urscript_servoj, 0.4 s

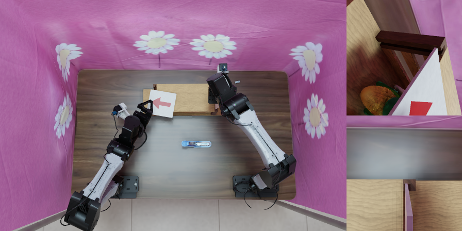R joints 32 101 97 -60 15 28, 380 -127 209, 49 0 -87, 0 -100 0, 3. L joints -25 65 30 1 1 -85, 314 164 131, 75 -35 -56, 47 -33 82, 94. Camera 82 57 1314, 17 0 -99, 0 -100 0
servoj([0.5516, 1.7552, 1.6845, -1.0548, 0.2614, 0.4872]) # right
rq_move(248) # right
servoj([-0.4359, 1.1376, 0.5261, 0.0105, 0.0131, -1.4768]) # left
rq_move(1) # left

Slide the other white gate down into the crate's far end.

rq_move(255) # right
servoj([-0.1962, 1.3331, 0.6739, -0.1198, 0.4963, -0.9657]) # left
